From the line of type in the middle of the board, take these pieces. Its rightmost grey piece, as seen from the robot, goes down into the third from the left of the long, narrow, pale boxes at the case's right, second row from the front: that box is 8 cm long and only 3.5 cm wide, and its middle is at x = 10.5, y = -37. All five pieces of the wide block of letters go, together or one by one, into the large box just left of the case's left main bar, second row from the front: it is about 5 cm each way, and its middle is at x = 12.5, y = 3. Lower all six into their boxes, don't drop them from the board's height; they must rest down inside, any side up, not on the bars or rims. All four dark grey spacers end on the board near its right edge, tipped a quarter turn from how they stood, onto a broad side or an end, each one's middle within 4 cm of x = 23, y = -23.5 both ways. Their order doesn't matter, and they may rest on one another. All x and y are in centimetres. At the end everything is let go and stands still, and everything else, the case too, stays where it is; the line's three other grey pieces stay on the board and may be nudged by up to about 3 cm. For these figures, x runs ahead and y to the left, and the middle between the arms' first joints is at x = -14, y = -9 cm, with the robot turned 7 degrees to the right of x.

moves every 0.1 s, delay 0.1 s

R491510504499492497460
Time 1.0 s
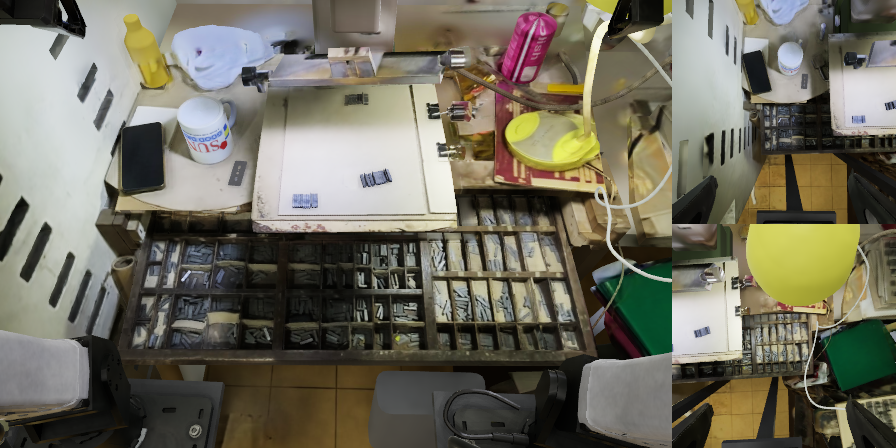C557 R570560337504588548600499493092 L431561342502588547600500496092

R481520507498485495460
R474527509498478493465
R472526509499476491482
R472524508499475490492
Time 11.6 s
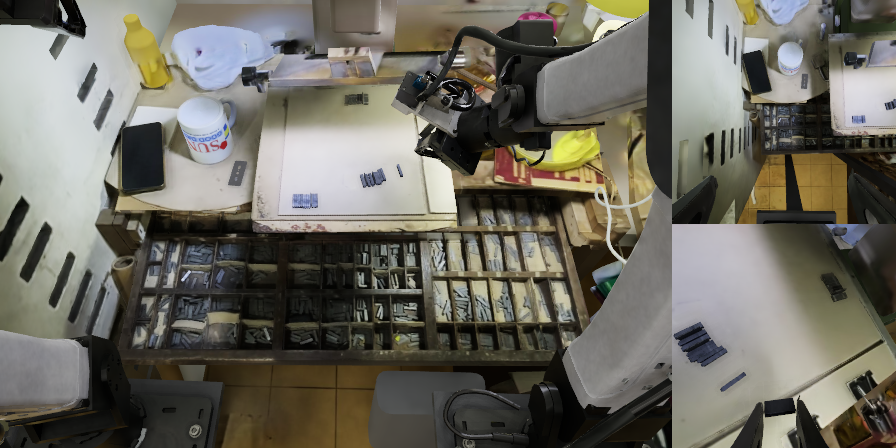C557 R530628370448572547540472587021 L431561342502588547600500496092

R501515490497500503500
R500513490497500502500
R500511490497500502500
R499508491497500502500
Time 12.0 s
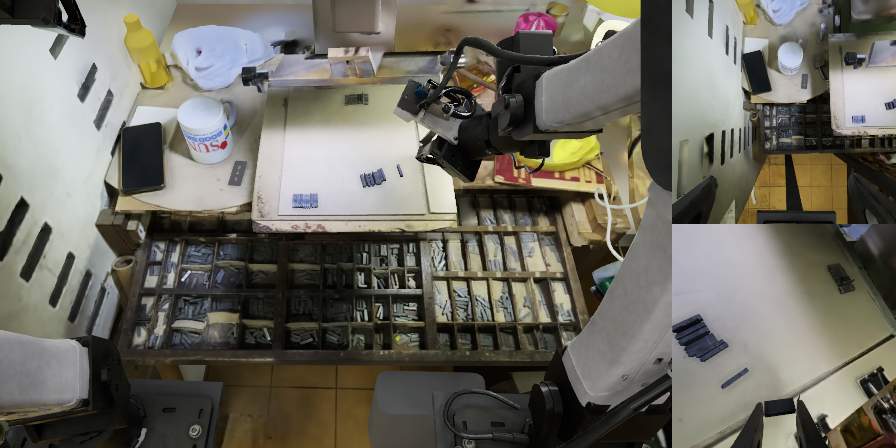C557 R531631369448572546541473587021 L431561342502588547600500496092

R499507492498500502500
R499506492498500502500
R499507492497500502500
R499507491497500502500
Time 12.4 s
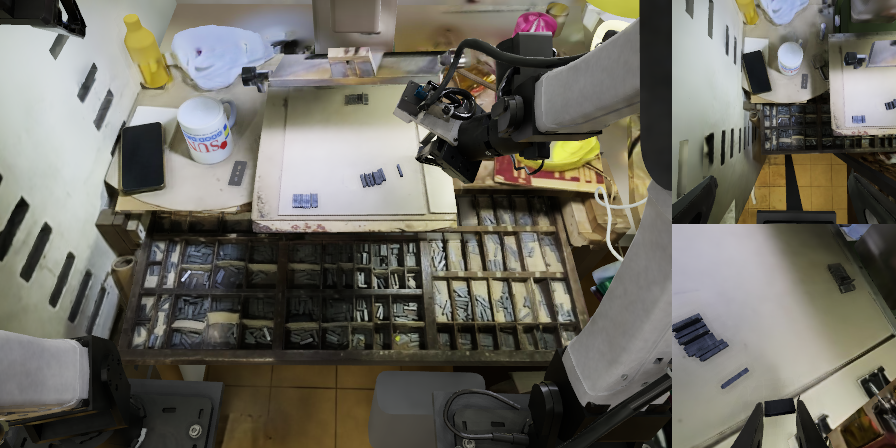C557 R531632369448572546541473587021 L431561342502588547600500496092

R500505493498500502500
R500502496
hold
hold
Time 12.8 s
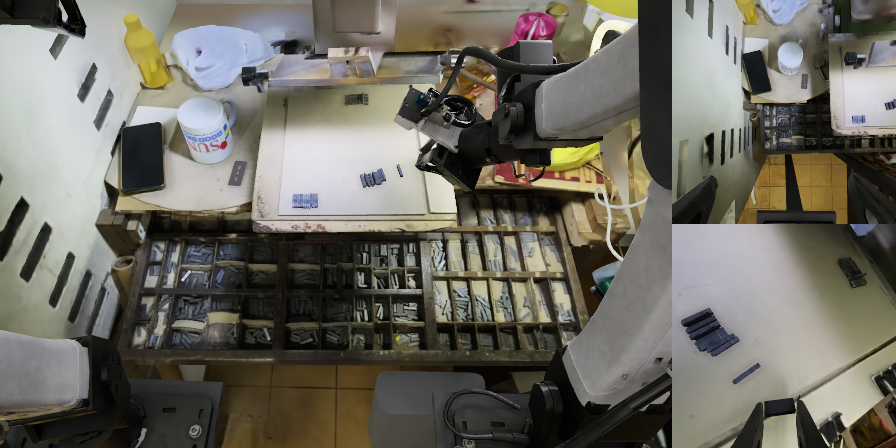C557 R530633367447572545541475588021 L431561342502588547600500496092

hold
hold
R500500500500500500518
R500500500500500500518
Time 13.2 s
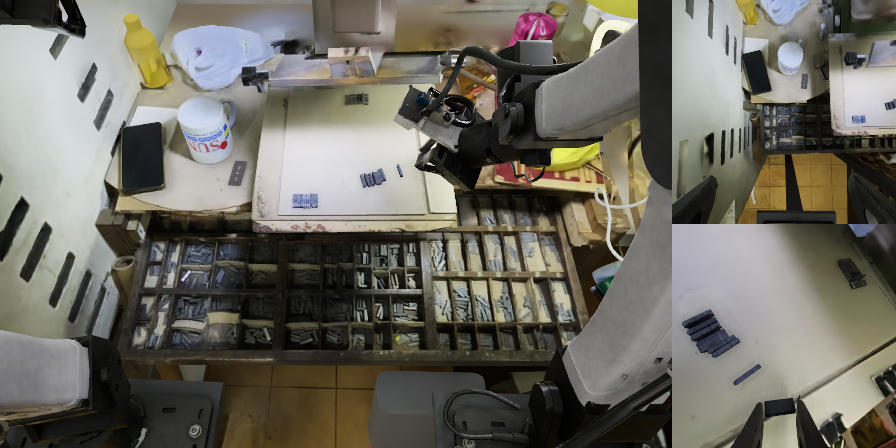C557 R530633367447572545541476588024 L431561342502588547600500496092

R500500500500500500510
hold
hold
hold
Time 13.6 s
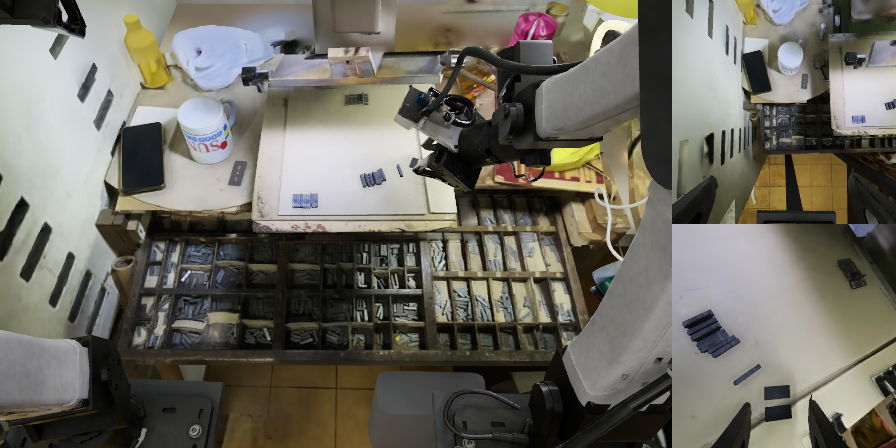C557 R530633367447572545541476588037 L431561342502588547600500496092

R500483505505500500500
R500466509510500500500
R494467506508496494500
R489472501504493488500
R485480501502490482500
R482480505505488479500
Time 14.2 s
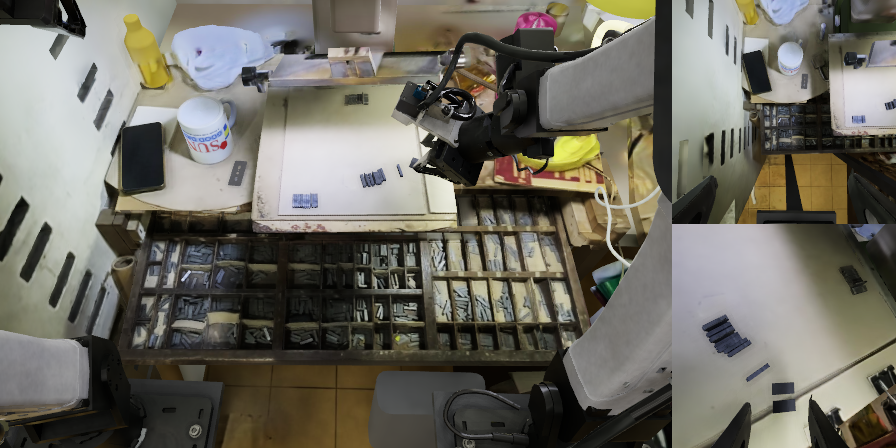C557 R529630364448575541537477590037 L431561342502588547600500496092

R484478508506488478500
R485479508506488478500
R486479508506487478500
R485482507505487478500
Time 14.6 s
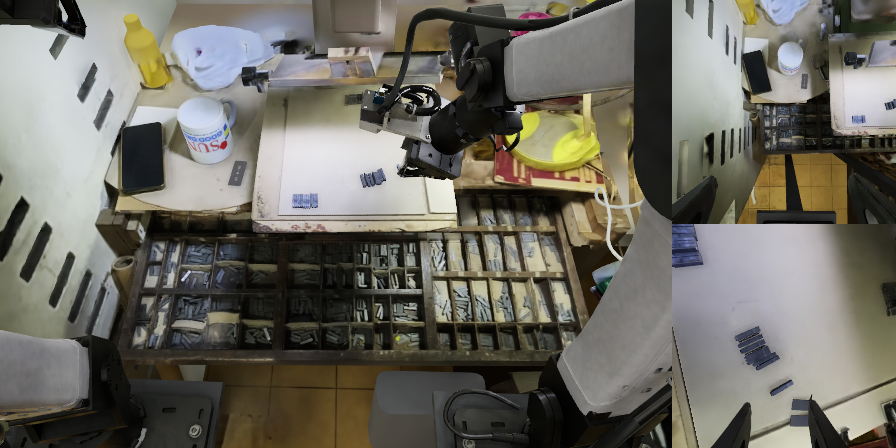C557 R522628362459586530520476595037 L431561342502588547600500496092

R486485507503487477500
R486490506502487477500
R486492506501487478500
R486492506501487478500
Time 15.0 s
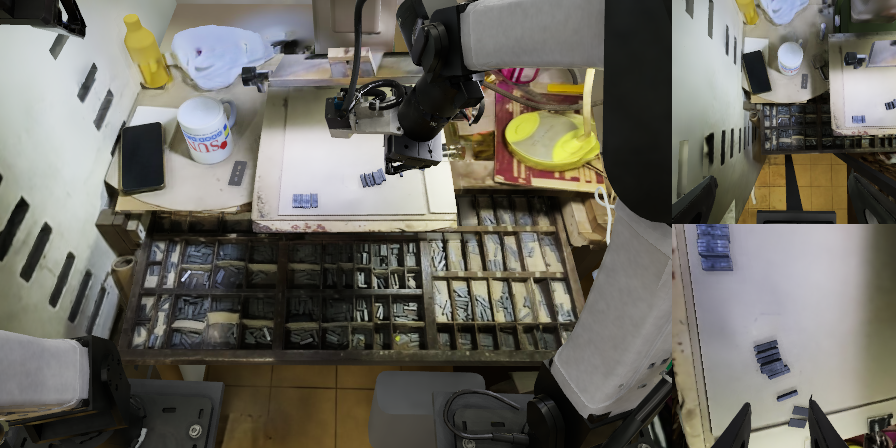C557 R517625360474594521502479598037 L431561342502588547600500496092

R485490506501486478500
R485490506501486479500
R490497509503490485500
R495503511505494491500
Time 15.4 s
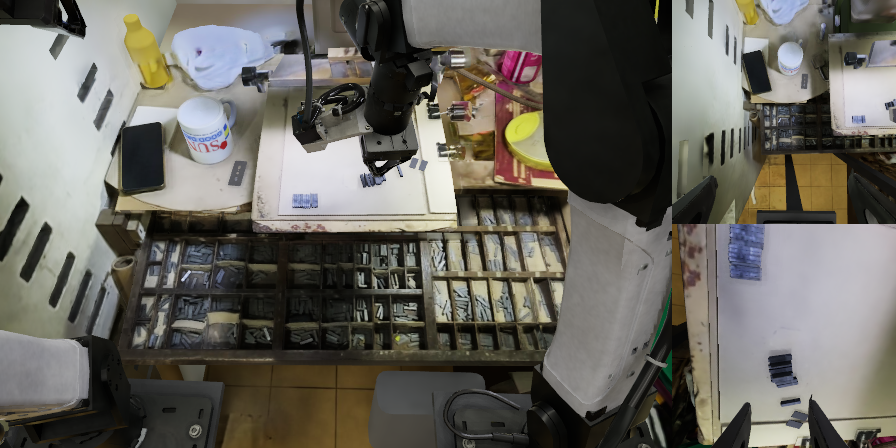C557 R511625358490599513485486598037 L431561342502588547600500496092

R500505510504496494500
R500504508504497496500
R499505506503497496500
R499506504503497497500
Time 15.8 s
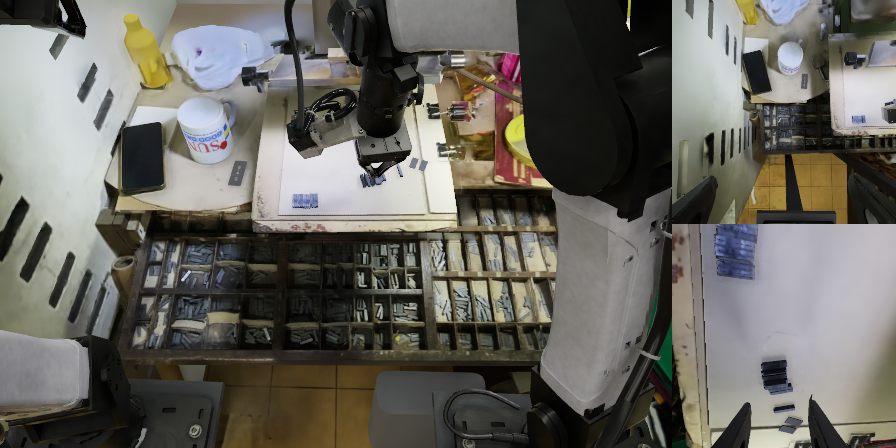C557 R511627360494599514483485597037 L431561342502588547600500496092

R500509502502497496500
R501510500501497496500
R501509499500497496500
R501506499500497496500
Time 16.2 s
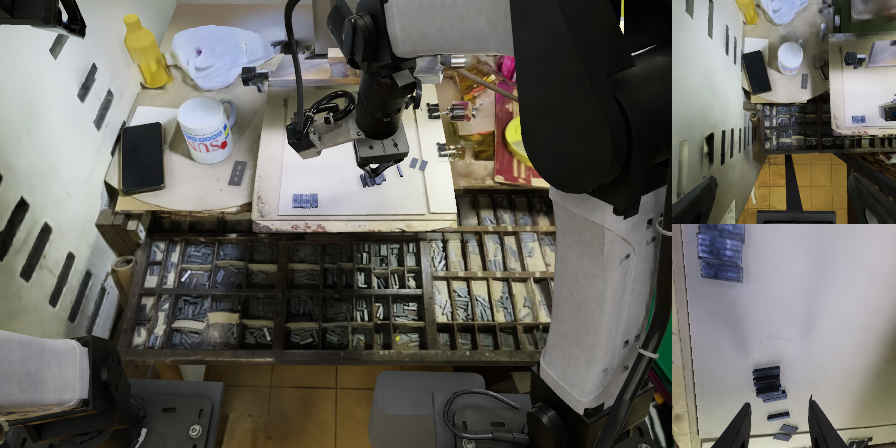C557 R511629361493599516483483597037 L431561342502588547600500496092

R501503499501497496500
R501502500501497496500
R501502499501497497500
R500501499501497497500
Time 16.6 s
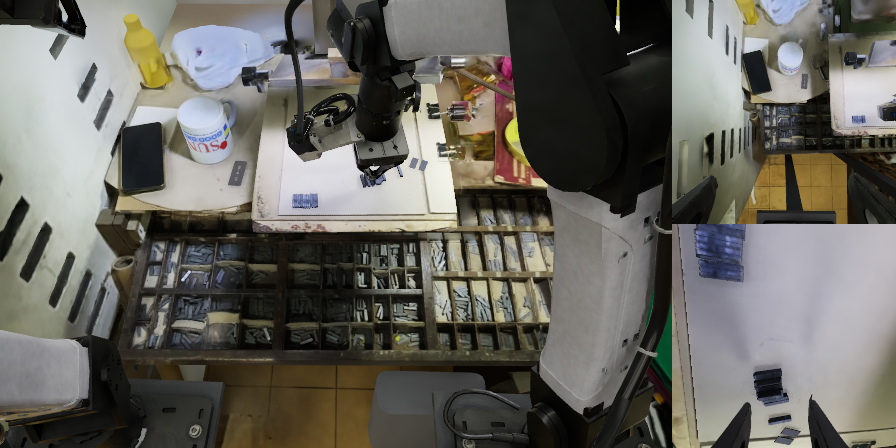C557 R511630361494599515483484597037 L431561342502588547600500496092

R500501499501497497500
R499501499500498498500
hold
hold
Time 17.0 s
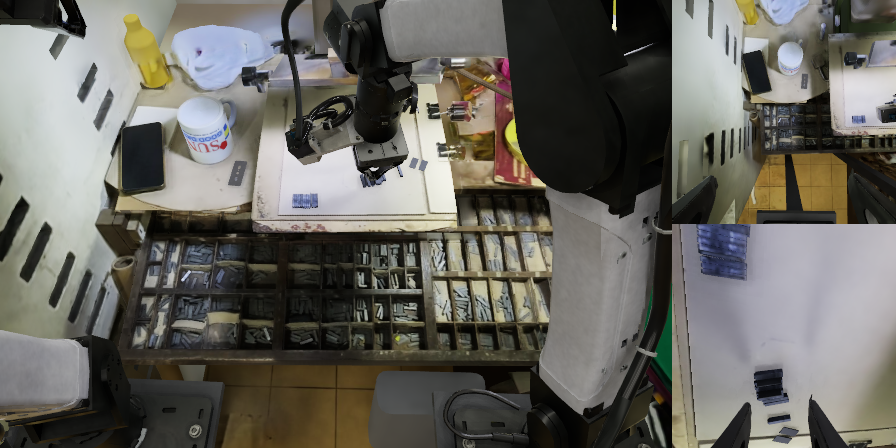C557 R511630361496599516481484597037 L431561342502588547600500496092

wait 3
R499502500499500500500
R499505499
R499507499498499499500
R500508498
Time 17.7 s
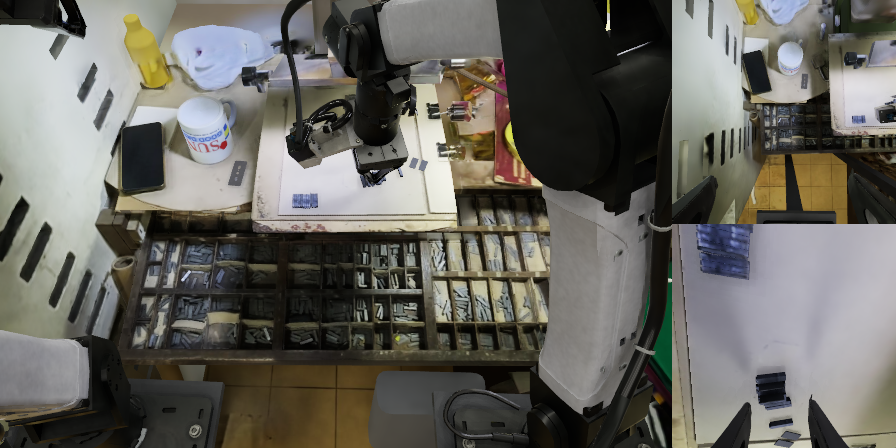C557 R511632361496599515480485597037 L431561342502588547600500496092

R500508498498500499500
R500507498498500499500
R500505499
R500503500
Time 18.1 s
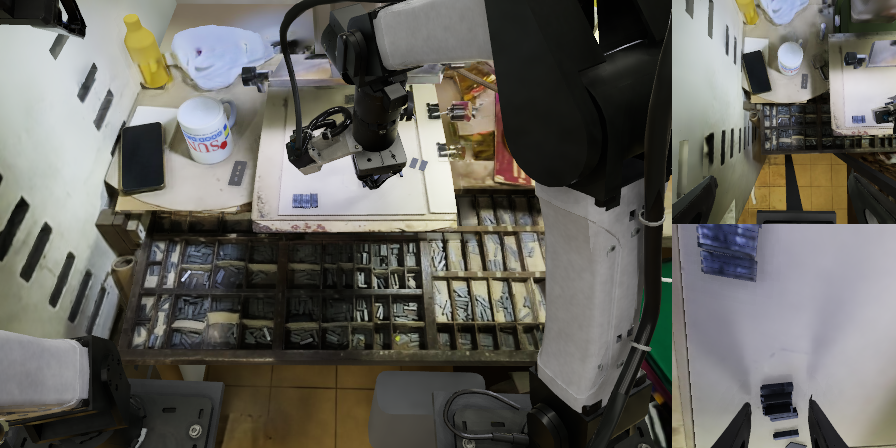C557 R511634360498599512479487597037 L431561342502588547600500496092

hold
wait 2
R499499501500500500495
R500499501500500500495
R499499501500500500492
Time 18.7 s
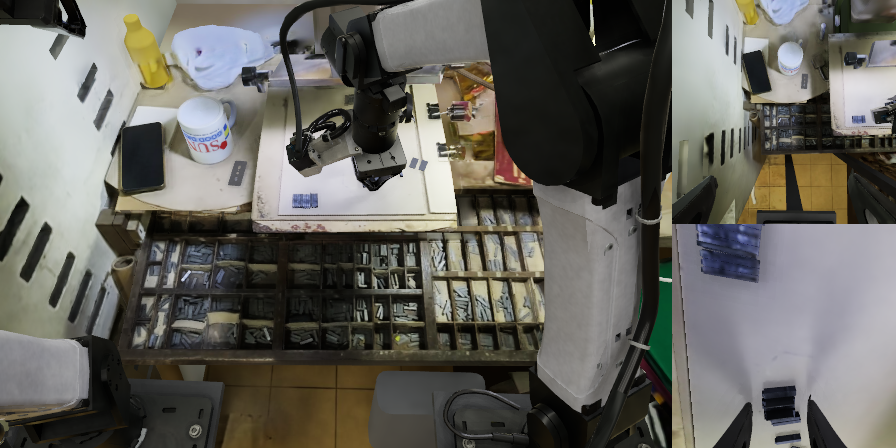C557 R511635360498599512479488597035 L431561342502588547600500496092

R499499501500500500492
R499499501500500500492
R499498502501500500492
R499498502501500501492
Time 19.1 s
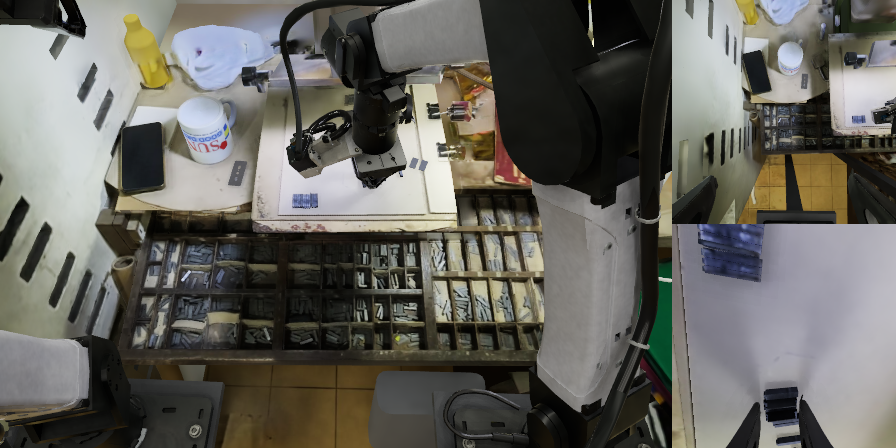C557 R511635359498599511479489597023 L431561342502588547600500496092

R499498502501500501492
R499498502501500500492
R500498501501500500495
R499498502501500500495
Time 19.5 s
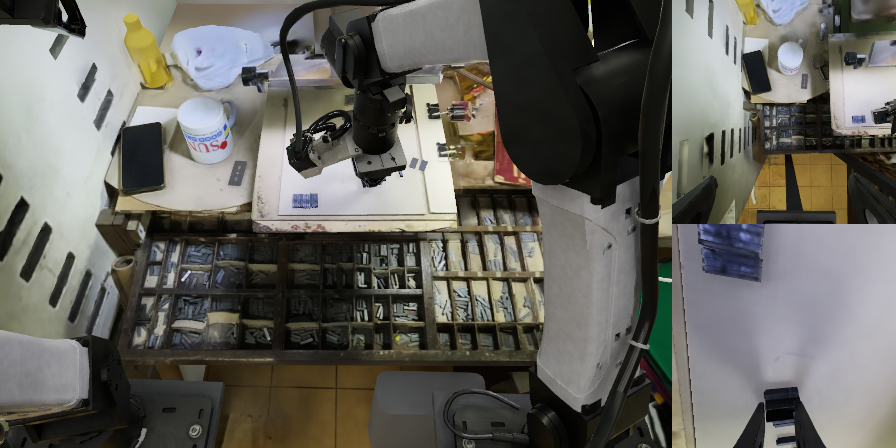C557 R511635359498599511479489597019 L431561342502588547600500496092

R499498501500500500506
R499498501
hold
hold
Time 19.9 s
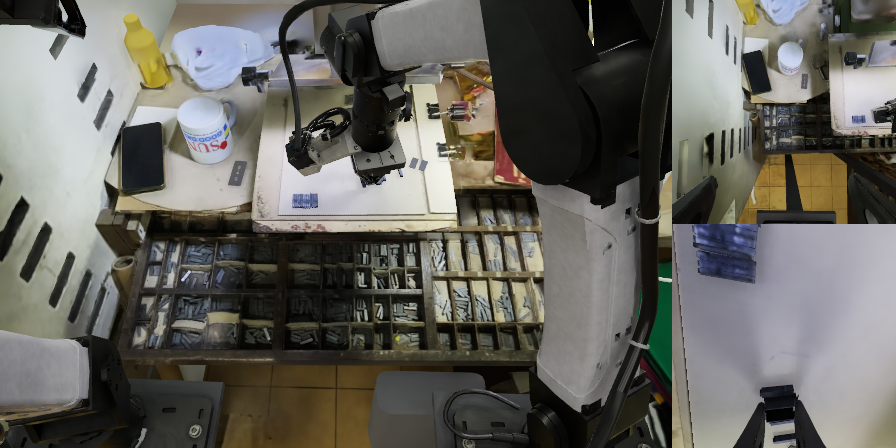C557 R511635360498599512479488597019 L431561342502588547600500496092

hold
R493500498501500501500
R487500496
R487484500505500503500
R490469506509502506500
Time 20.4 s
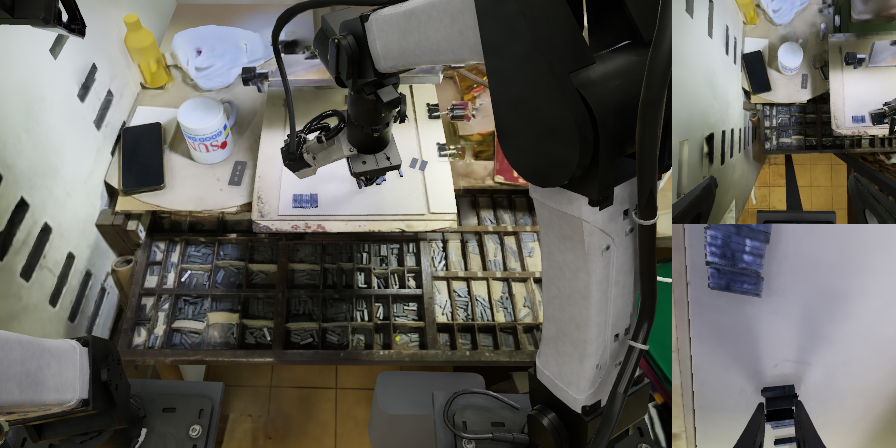C557 R509635359498599512477488597019 L431561342502588547600500496092

R494456510512503507500
R495446512514502508500
R508459508508504513500
R520476504502505517500
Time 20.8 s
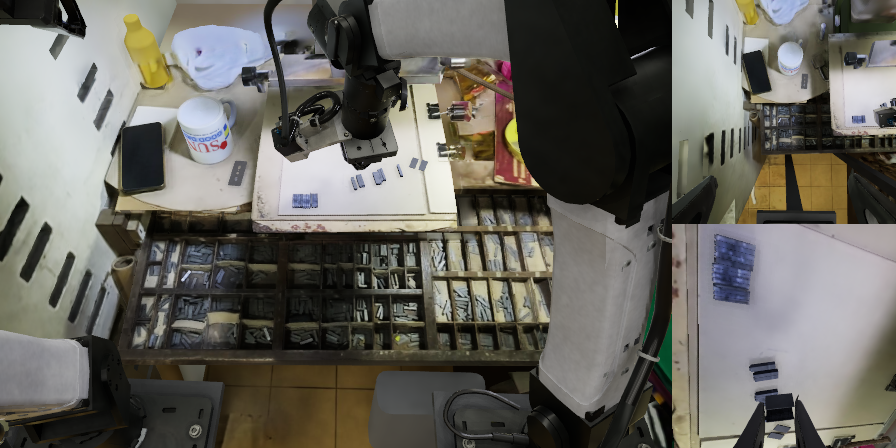C557 R507625361493598521478478595019 L431561342502588547600500496092

R531490500496506520500
R536499494492504521500
R531502492491502524500
R526501491493501525500
